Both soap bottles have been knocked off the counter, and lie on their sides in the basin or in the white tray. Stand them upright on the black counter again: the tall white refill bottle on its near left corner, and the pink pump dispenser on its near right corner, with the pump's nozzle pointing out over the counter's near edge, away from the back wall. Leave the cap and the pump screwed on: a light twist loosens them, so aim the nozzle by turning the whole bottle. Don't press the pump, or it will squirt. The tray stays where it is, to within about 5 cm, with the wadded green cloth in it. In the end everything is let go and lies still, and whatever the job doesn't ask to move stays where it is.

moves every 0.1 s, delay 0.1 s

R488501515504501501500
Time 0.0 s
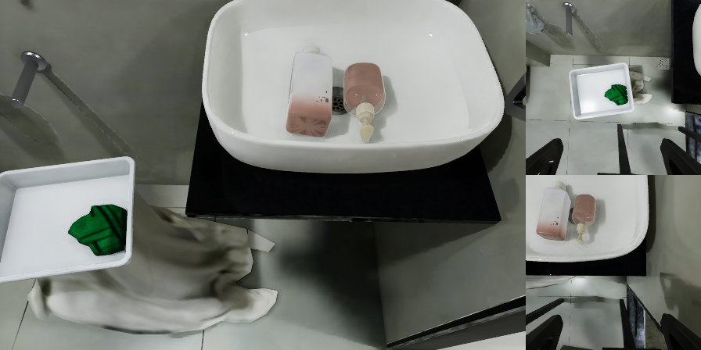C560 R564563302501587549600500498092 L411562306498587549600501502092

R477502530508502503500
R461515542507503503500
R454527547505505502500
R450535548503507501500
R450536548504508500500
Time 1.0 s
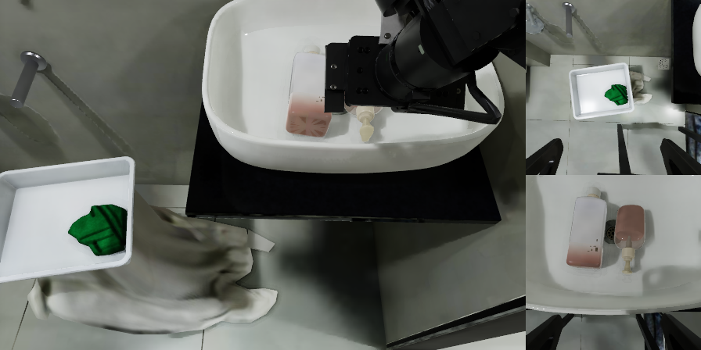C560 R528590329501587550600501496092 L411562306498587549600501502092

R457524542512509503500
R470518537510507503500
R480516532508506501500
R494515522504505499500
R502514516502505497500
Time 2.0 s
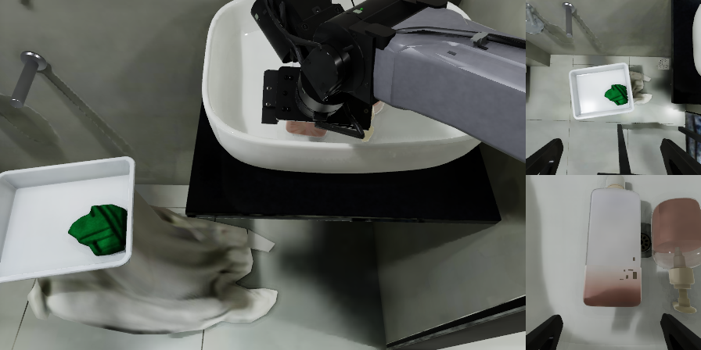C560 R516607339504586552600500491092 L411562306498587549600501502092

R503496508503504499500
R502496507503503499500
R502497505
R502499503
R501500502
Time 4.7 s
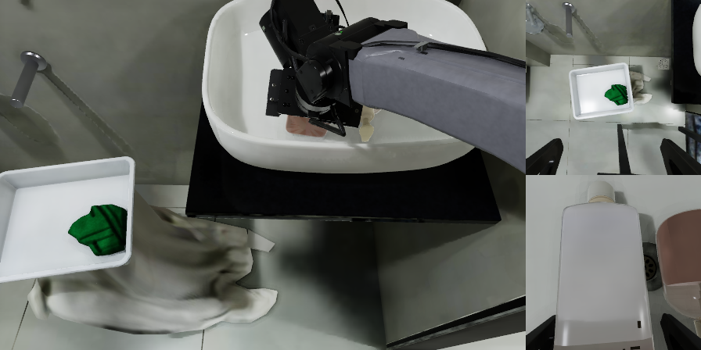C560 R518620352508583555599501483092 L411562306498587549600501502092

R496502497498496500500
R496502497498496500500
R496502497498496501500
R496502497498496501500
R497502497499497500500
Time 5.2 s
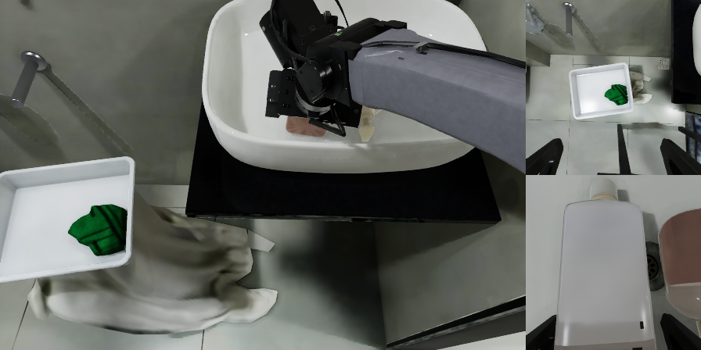C560 R518620351507584554599501485092 L411562306498587549600501502092

R499501498
hold
hold
hold
hold
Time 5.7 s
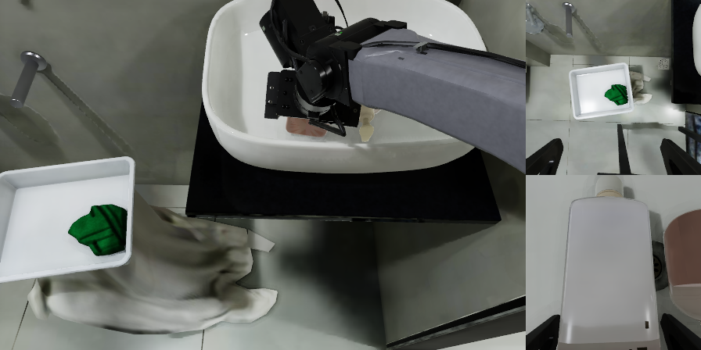C560 R517621351506584554599501487092 L411562306498587549600501502092

R500501498
R500501498
R501501498
R501501498
R501501498
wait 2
R500497500
R500497501
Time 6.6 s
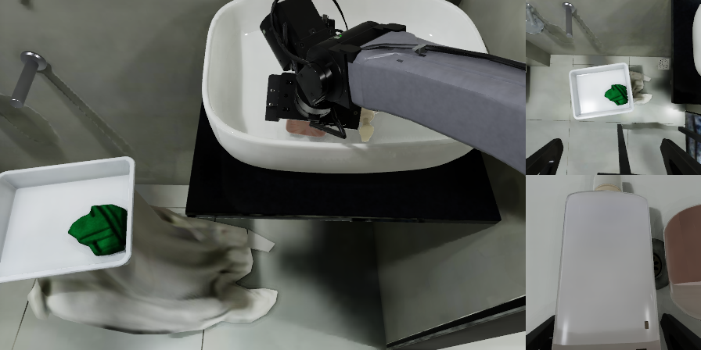C560 R518622351506584553599501487092 L411562306498587549600501502092

R500497501500501501493
R500497501500501501493
R500497500500500500486
R499497500500500500486
R500497500500500500486
R500497501500500500486
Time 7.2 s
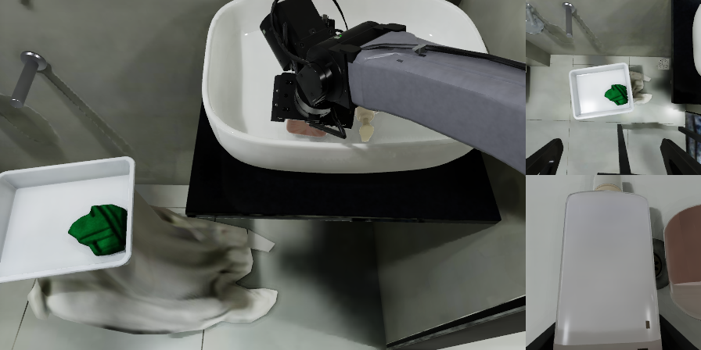C560 R518622351506584553599501487073 L411562306498587549600501502092

R500497501500500500486
R500497500500500500486
R500498500500500500493
R500497500500500500493
R500491500500500500493 L512500510502501499500
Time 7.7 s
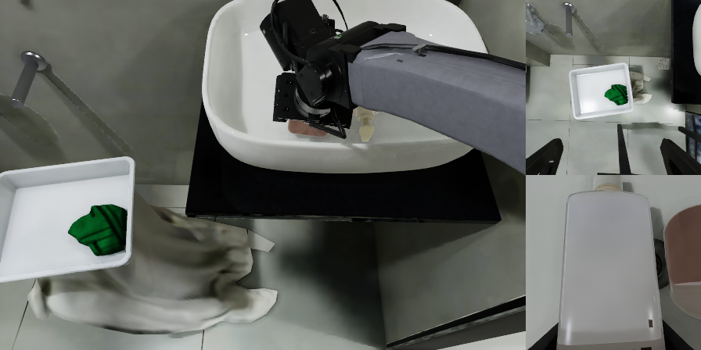C560 R518622351506584553599501487069 L411562306498587549600501502092

R499484499 L525500521505503498500
R499469498 L546507528504506496500
R499456498502499502490 L557514531502507495500
R508442491506496504490 L564521531499506495500
R516432484510492506490 L566523531499504494500
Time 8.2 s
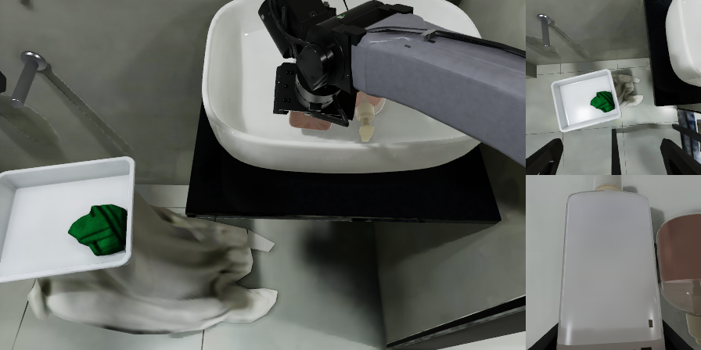C560 R518616350507585552599500488069 L428564313508586550599497490092

R533432474512491504490 L566523530499502494500
R547440472513492501490 L566522530500500494500
R557458474512496498490 L567521530501499494500
R558470477511498497490 L568521531503498494500
R557480476509501499490 L568518532504497493500
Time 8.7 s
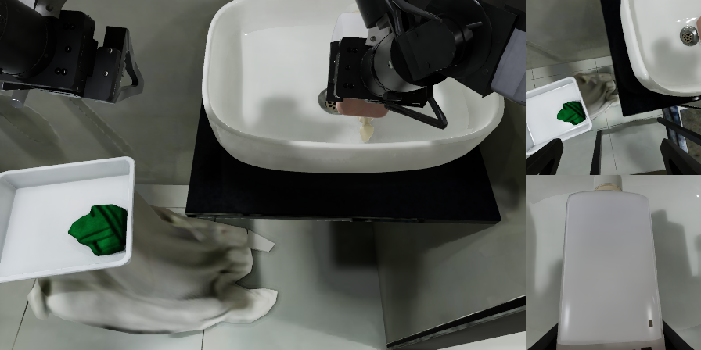C560 R535594338502580560600503493069 L456575322519588543597490479092

R556484474509503500490 L569516533506496492500
R552488473509504502490 L570513534507495491500
R547491475509505502490 L571509535509495490500
R538493480509504503490 L572507535510494488500
R531495484508504502490 L573507535510493487500
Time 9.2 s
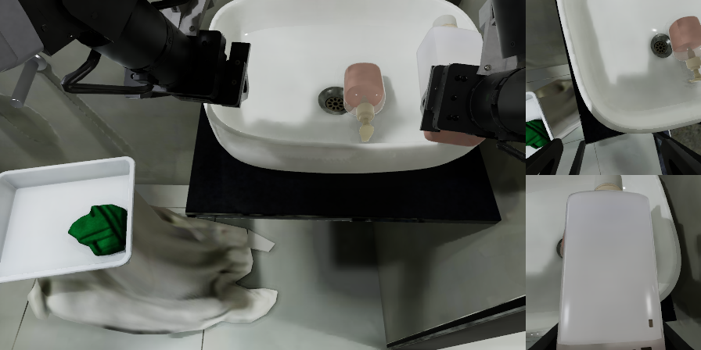C560 R559590324508578562599502484069 L484588331525587543596483478092

R522496490508503502490 L573508534510492486500
R516497494508502502490 L574508534510491486500
R508497500507500502490 L572510532510490485500
R502496504506499501490 L572511530509488484500
R498495508506498501490 L565512525507487484500
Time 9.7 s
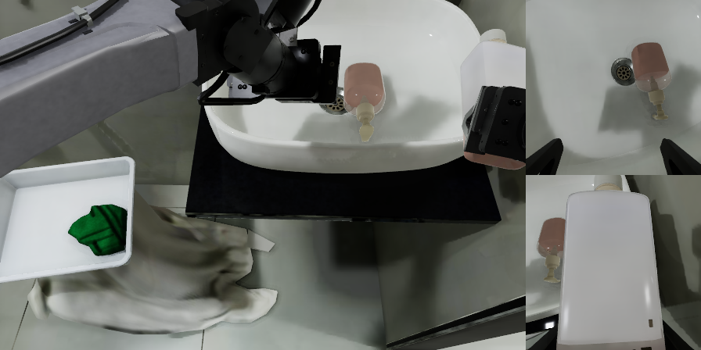C560 R568590318512576563597504478069 L512597339533581549594473481092

R497496508506498501490 L559512521506485484500
R497495508506498501490 L546512516504486487500
R498495508506498501490 L538512512503486489500
R498495508506498501490 L527509510503489492500
R499495507505499501490 L520507509502491494500
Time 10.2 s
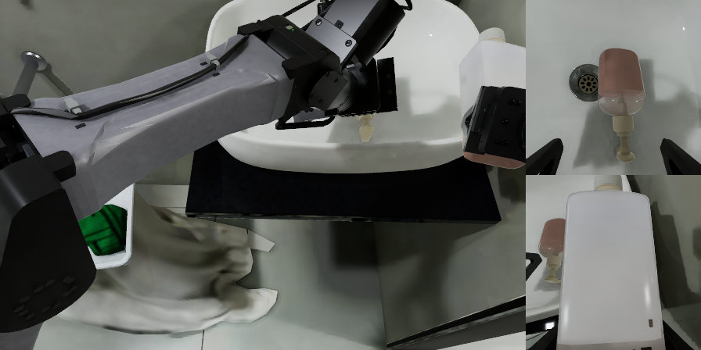C560 R568590318511576565598504479069 L531607343536576554592462492092

R499495505504500501490 L513501508503493496500
R500496504503500500490 L509496509503495497500
R500498502 L506495507504496498500
L505495506503497498500
L504498505503498499500
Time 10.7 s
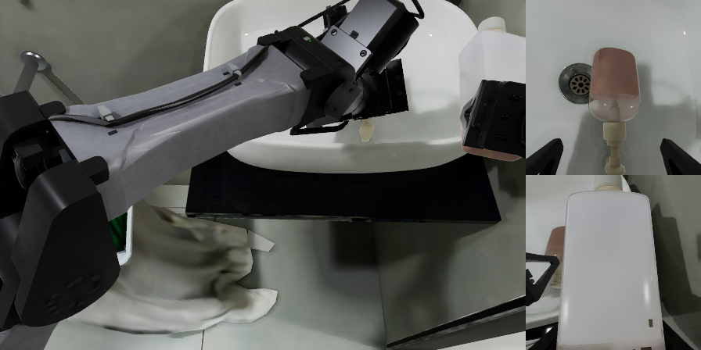C560 R568589320509573568598506480069 L534609344536575556591459497092

L505498505503498499500
L505498504503498499500
L504498503
L502498502
L501498502
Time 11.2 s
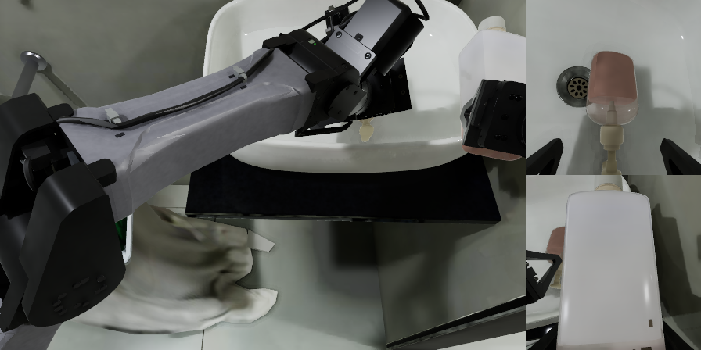C560 R568589320509573568598506480069 L536609345535573558591458498092

hold
hold
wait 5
L501508506
L503516513499500501500
L503515512
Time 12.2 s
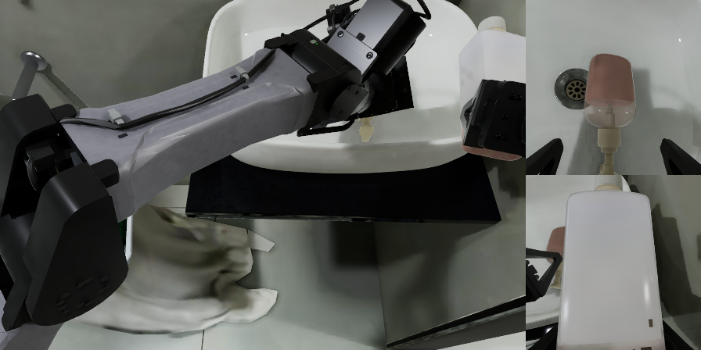C560 R568589320509573568598506480069 L536609346535573559591458498092

L504517511
L501514511
L501510514
L498508511
L496510509
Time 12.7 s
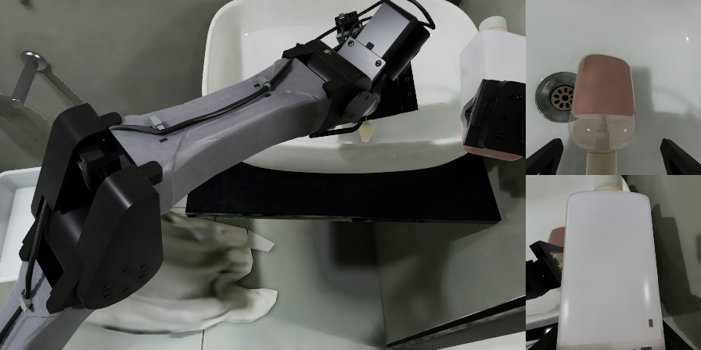C560 R568589320510573568598506480069 L540615349535572559590457498092

L496510507498501502500
L497510507498501502500
L497511507497501502500
L496512506497501503500
L495512506497501503500
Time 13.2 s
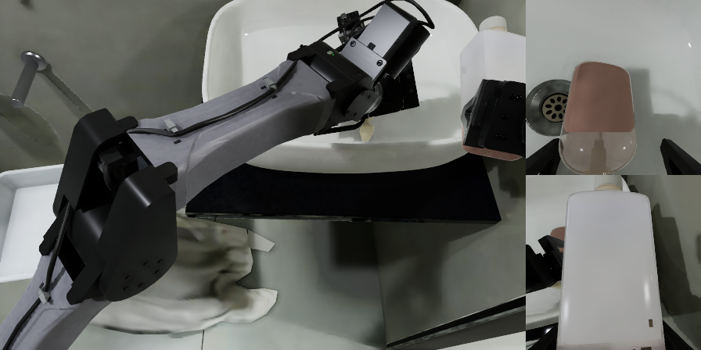C560 R568589320510573568598506480069 L542617353536571560590456498092

L495511504497502503500
L494510502497502503500
L493508500497502503500
L493507499497502503500
L493506499497502503500
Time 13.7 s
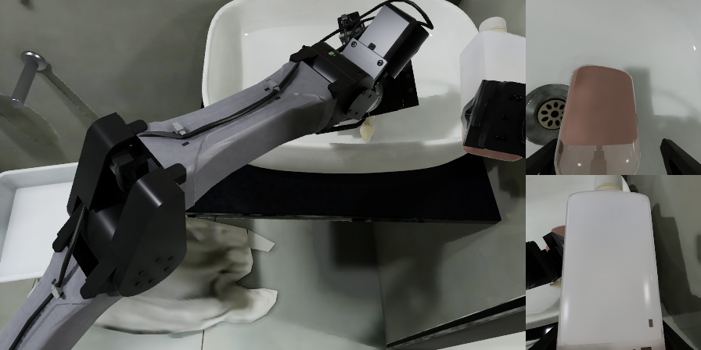C560 R568589320510573568598505480069 L543618354535571561590457498092

L493506499497502503500
L493506499497502503500
L493506499497502502500
L495505499498502502500
L497504498
L499503497
L500502497
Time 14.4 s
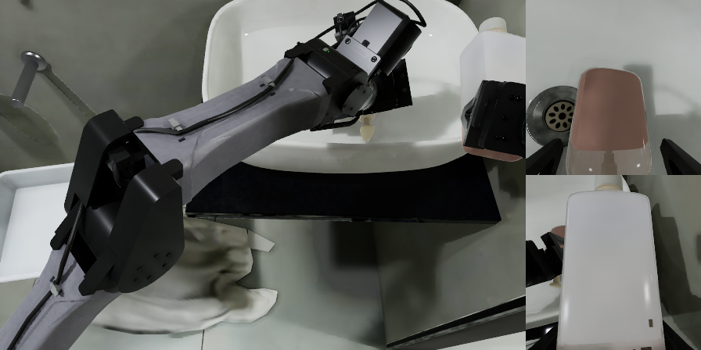C560 R568589320510573568598505480069 L541619355535573559591458498092

L500502497
L500501498
hold
hold
hold
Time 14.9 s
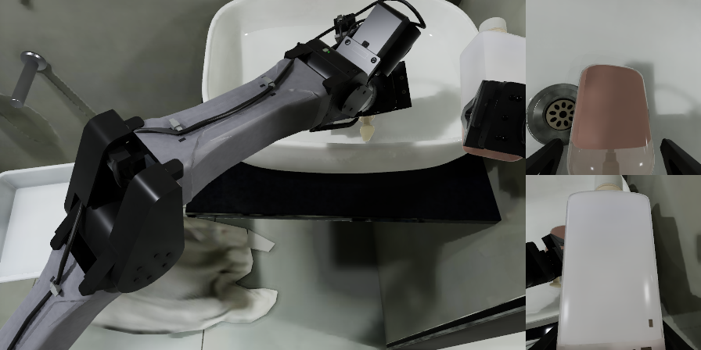C560 R568589320510573568598505480069 L541620354535574558591459498092

hold
L501498499
L501497500
L501497500
L502496500
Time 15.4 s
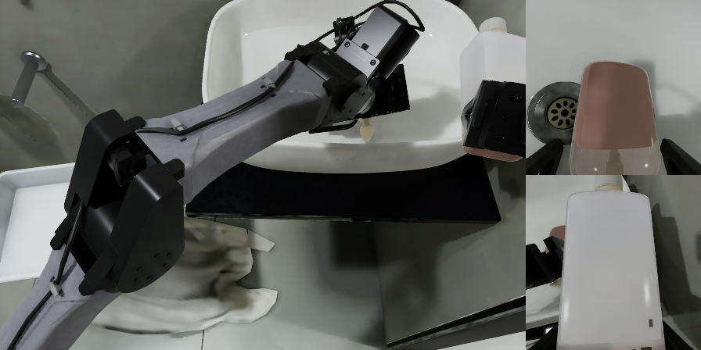C560 R568589320510573568598505480069 L540621354534574558591459498092

L501496500
L501496501500499499493
L501496501500499499493
L501496501500499499486
L501496501500499499486
L501496501501499499486
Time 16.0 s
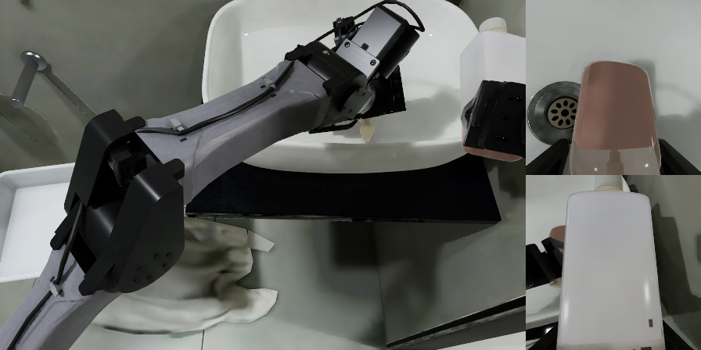C560 R568589320510573568598505480069 L540621354534574558591459498078

L501495501501499499486
L500496501501499499486
L500496502501499499486
L500497502501499499486
L500497501501499499493
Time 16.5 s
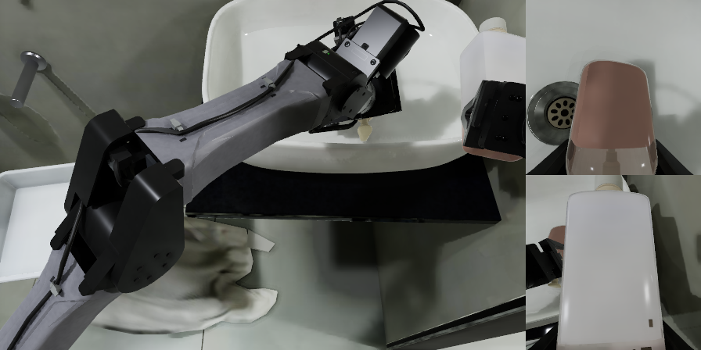C560 R568589320510573568598505480069 L540621354534574558591459498069

L500497502501499499493
L499491502500500500493
L498485501
L496472498497500497490
L496460497494500492490
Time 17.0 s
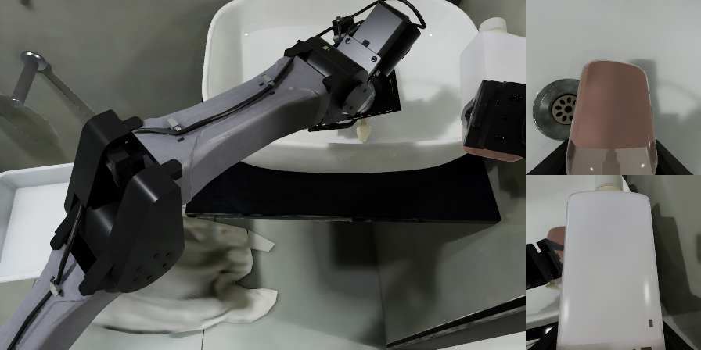C560 R568589320510573568598505480069 L539620353533576556592461499069

L490452489484500483490
L483444484476499475490
L474437474468499470490
L471429465464500468490
R496503500496493498490 L473426454462502466490
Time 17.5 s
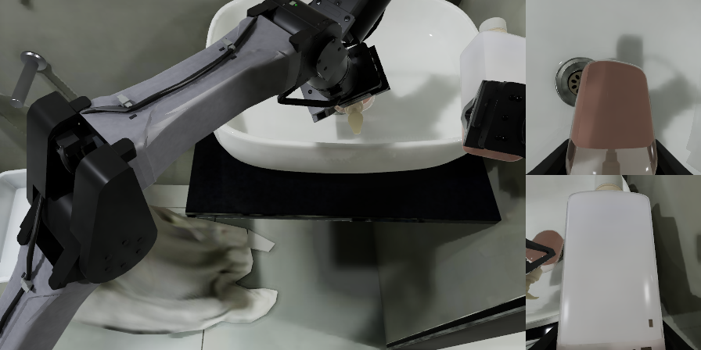C560 R568589320510573568598505480069 L532611348544582537584448516069

R491506501493487496490 L477430444460505466490
R483508506489477494490 L476438438460507468490
R477504512487470493490 L474442438461508470490
R471499520487462494490 L471446442463507473490
R467498524487456495490 L470448445465506475490
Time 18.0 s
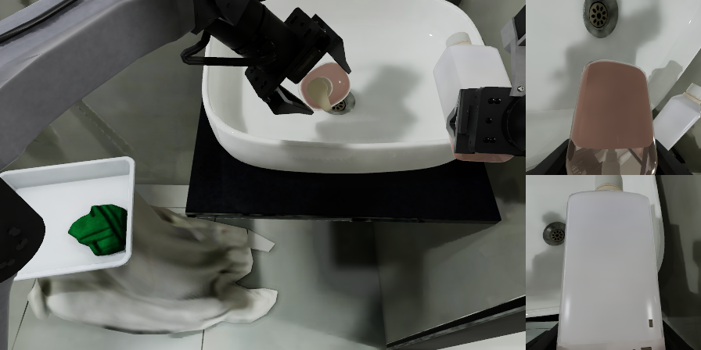C560 R563593323502581558600496502069 L517591332570571500562439549069

R465501525488452497490 L469453447466504478490
R463503523489449498490 L467459446465502480490
R461506521490448500490 L467468448465500485490
R459508519492447503490 L467475451466499488490
R459513516493447505490 L470483457469497491490
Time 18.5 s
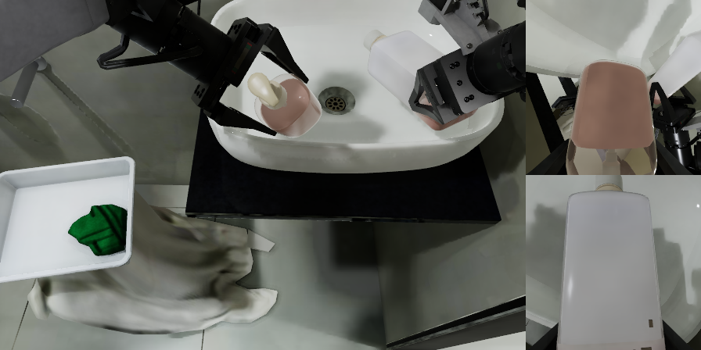C560 R552596337480589542584493554069 L503583318580557480551455573069

R459517511493447508490 L471489461470496493490
R459522508494448510490 L473496469474494496490
R458523507495449512490 L474500477478492497490
R459524504497453513490 L475507483482490500490
R459523503498456515490 L474513488484489502490
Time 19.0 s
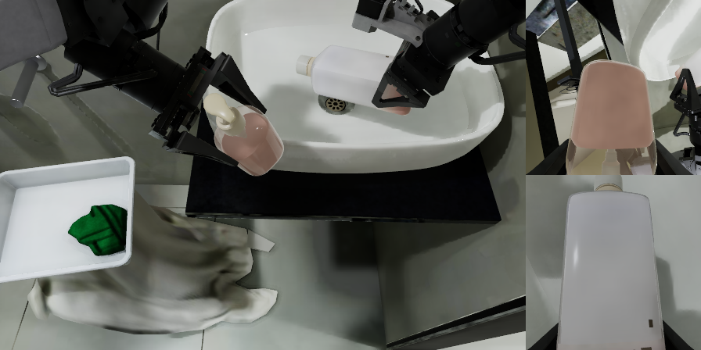C560 R540606348459589520541499591069 L492588311580555475544477587069

R461519502500462515490 L475521496488487505490
R463516502502466516490 L476526503491486507490
R466513499502472515490 L477528511494484508490
R468512497502477514490 L479529517497483508490
R473510492498483512490 L482528520498483507490
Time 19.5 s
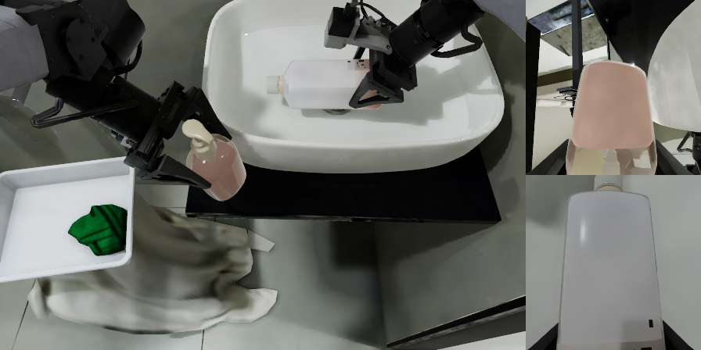C560 R532616356447584510508493599069 L482603313574564482528494596069

R478509487495487511490 L485527520499483506490
R481504486494491510490 L489522514498486504490
R484500484493493509490 L492520508496489502490
R485496484493495509490 L494516500494492500490
R485496484493495508490 L495514495493495499490
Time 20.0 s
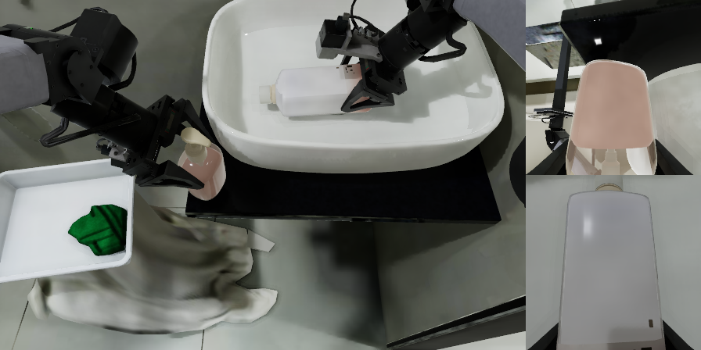C560 R530619357445583508500491600069 L477613319569572493512497599068

R486497484493496508490 L497510492493497498490
R486497484493496508490 L499506492494498497490
R487498485493496508490 L500504493495499496490
R489499488494497507490 L500503493495500496490
R493499492495498505490 L500503493495500496490
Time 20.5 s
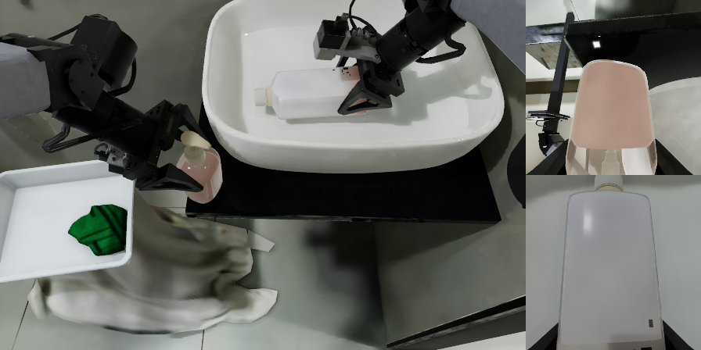C560 R528619354441581502497495600069 L476615319568573494509500600068

R496498496498500503490 L500503493495500496490
R498496499 L501503493496500496490
R500498499 L502501494496501496490
R501498500 L504499496497501496490
L503498498499501497490
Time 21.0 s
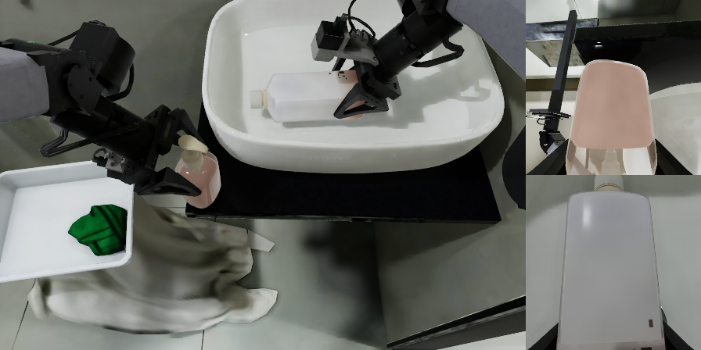C560 R526619353439579500496498600069 L475616317569572492509502600068

R501497501 L502498499
R501497501
R501496502
R501495502
R500493503
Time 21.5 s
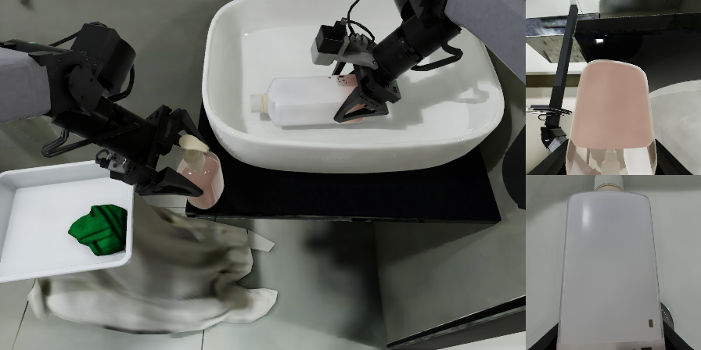C560 R527620352439579498496499600069 L476616317570571491509503600068

R500493503
R501492503
R501493502
R501495502
R501498501
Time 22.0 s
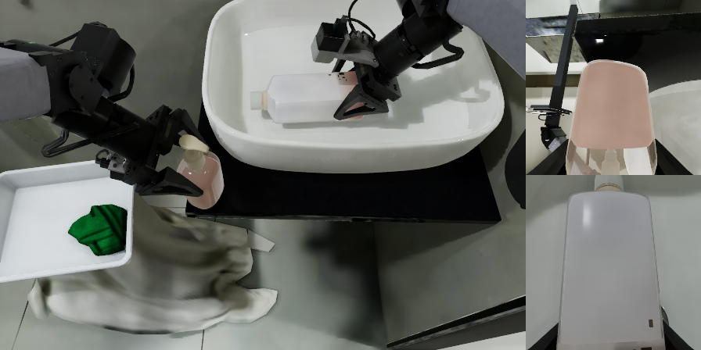C560 R526619353439579500496497600069 L476616317570571491509503600068

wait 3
R500504499 L500503500
R499507499499500500490 L500504499499500501490
R499510497 L500506499
R498509498 L500509499
R498509498 L500511498499501502490
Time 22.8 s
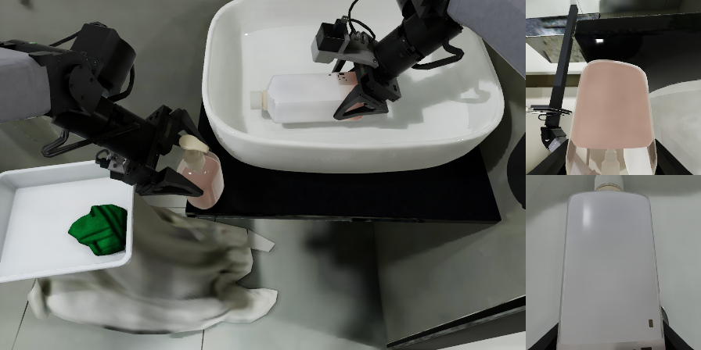C560 R526620352439579500497497600069 L476616317570571491509503600068

R497506500 L500512498
R497506499 L500512499
R497505499 L500510499
R498504498 L500508499
R498502499 L500507499
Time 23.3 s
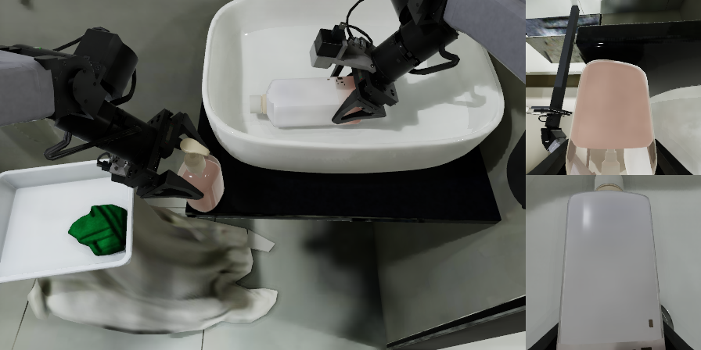C560 R526622353439579500497497600069 L476618317570571490509504599068

R499502499 L500507499
R499502498 L500507499
R499502498 L500506499
R499502498 L500504500
L499502500
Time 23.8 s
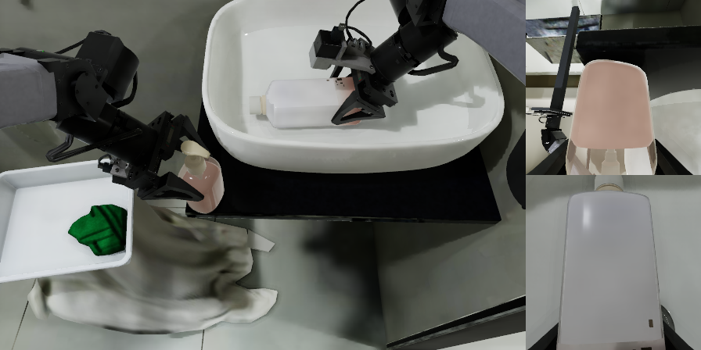C560 R526622352439579500497498600069 L476619317570571490510505599068

hold
hold
hold
hold
R500500500500500499524 L500500500500500500524
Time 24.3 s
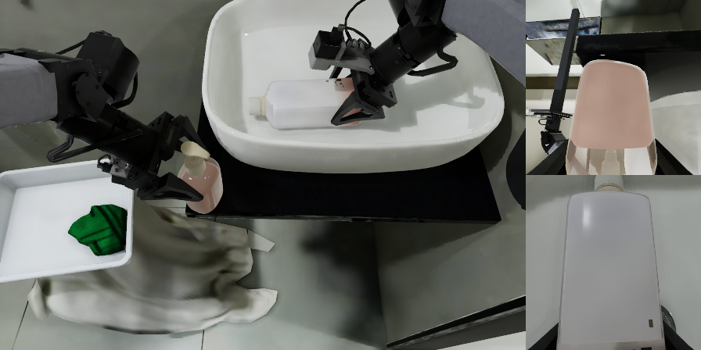C560 R526622352439579500497498600069 L476619317569572490510504599068

R500500500500500499524 L500500500500500500524
R500500500500500499517 L500500500500500500517
hold
R501502500
R501502500
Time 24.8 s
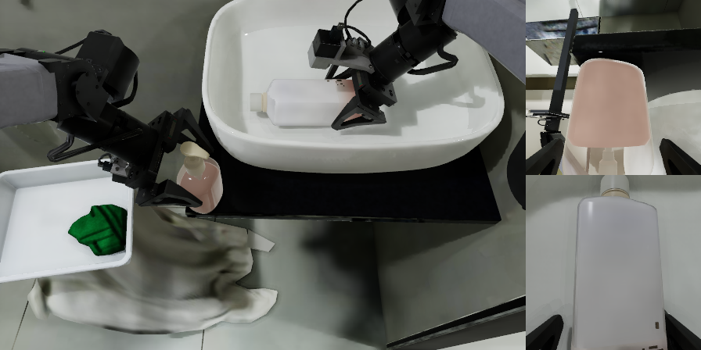C560 R525621352439579500497497600091 L476619317569572491510503599091

R504500500
R507498500499501500500
R510495500 L497497498498500500500
R512492500 L493495497
R513489498 L490491496
R515486498498500500500 L486487496497500500500
R518485496 L481480496496500500500
R518484495497499500500 L479474497497501500500
R518487495498499500500 L477467500503505500500
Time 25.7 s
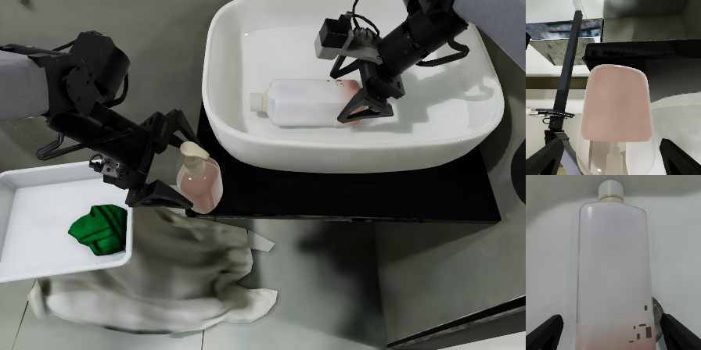C560 R528617353439579501498497600091 L472618317569572489510505599091

R518485499499499500500 L476464501509510500500
R513481506502503499500 L480463504517518500500
R507475512506508499500 L484463506524525500500
R495476504503514499500 L489466508530530501500
R486470497502520500500 L490471509532533503500
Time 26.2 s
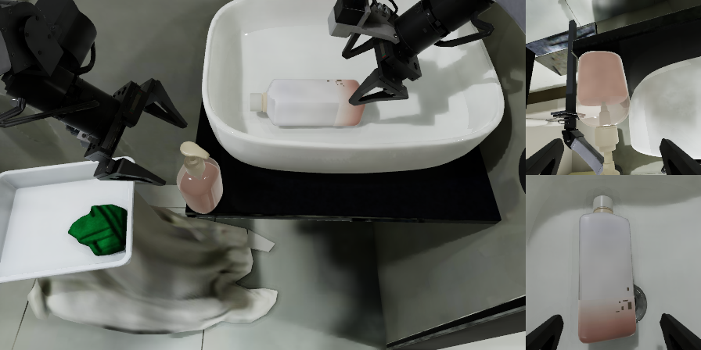C560 R531608355439579507503493600091 L466605321569572492530482593091

R475462489503525501500 L493477509533534504500
R466459485505529503500 L495480510533535505500
R463464482508531504500 L499486510532535506500
R465469485511533504500 L502490510531536507500
R468476487517532504500 L506492510531537508500
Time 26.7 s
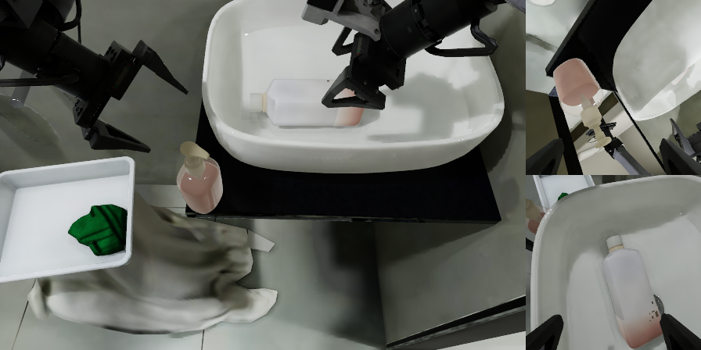C560 R518593339443578525530491595091 L465596327565576498562448558091

R470480490522532504500 L510491509532538508500
R474488489524530504500 L512492509532538508500
R476490489526528504500 L511492511532538508500
R480491494527527506500 L511493513532538508500
R482489498527527508500 L512494515533538508500
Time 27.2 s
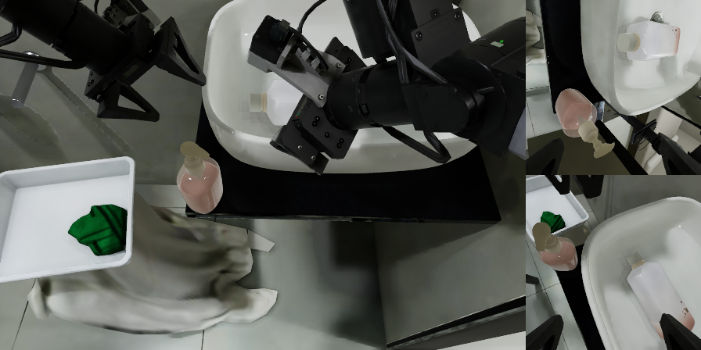C560 R504593321452570552551474582091 L471592333561580502580439501091

R483487501527527511500 L514495515533538507500
R484485500527527514500 L516495516533539507500
R483485497526528520500 L518497518532539507500
R482483494525529526500 L519498518532539506500
R480490492522529533500 L522502517531540505500
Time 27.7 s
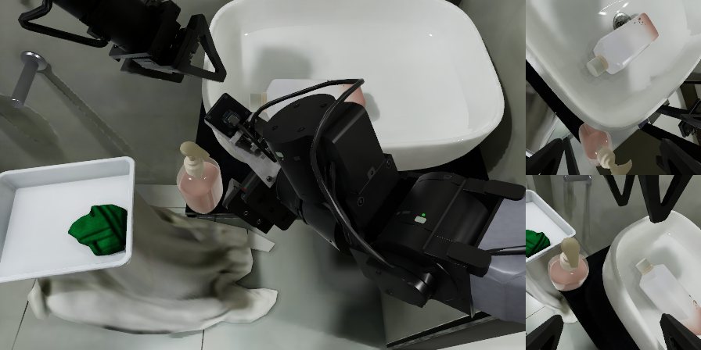C560 R495597312458554573566462565091 L478589339559581506571452448091

R479499489518529537500 L524505516530540504500
R480518490512527538500 L529512521530540501500
R483530489508525537500 L534518524530540499500
R487531491506523535500 L536523526528536497500
R489529492505520533500 L538524526526533495500
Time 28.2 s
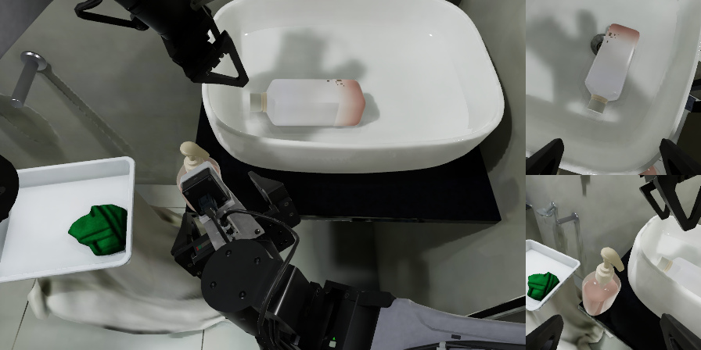C560 R483606302462530587587481545091 L488593348561579506536480409091

R493530501503516524500 L535523519519525495500
R497535509502513514500 L533521514514518495500
R501526518502511508500 L524518503506511497500
R501515522502510506500 L518515497502506499500
R501501520503509506500 L512508498501503499500
